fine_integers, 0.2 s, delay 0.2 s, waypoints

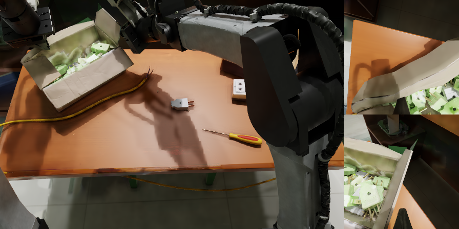R 505 101 109, 47 68 -56, 81 -58 -2, 0. L 466 288 112, 23 2 -97, 23 -97 3, 0. Camera 28 3 564, 46 -3 -89, -4 -100 1
50478,10095,10852,-21766,-11008,-11415,0,46558,28847,11204,30964,3591,3625,0

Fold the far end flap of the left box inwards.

47297,12859,13026,-22469,-11636,-10584,0,46594,28746,10231,30899,3640,3386,0
